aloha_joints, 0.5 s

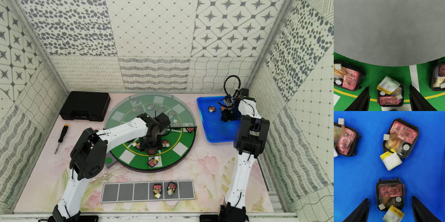R joints -16 140 117 -47 -10 -25, 534 -434 17, 34 7 -94, 18 -98 -1, 61. L joints -45 127 104 -64 -5 -50, 322 3 44, 8 2 -100, 10 -100 -2, 56. Camera -110 -61 874, 63 -1 -77, -1 -100 1
[-0.790, 2.218, 1.812, -1.109, -0.091, -0.881, 0.62, -0.285, 2.440, 2.034, -0.826, -0.178, -0.432, 0.66]

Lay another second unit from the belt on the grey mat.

[-0.754, 2.167, 1.705, -1.049, -0.072, -0.715, 0.21, -0.287, 2.439, 2.013, -0.802, -0.189, -0.440, 0.21]
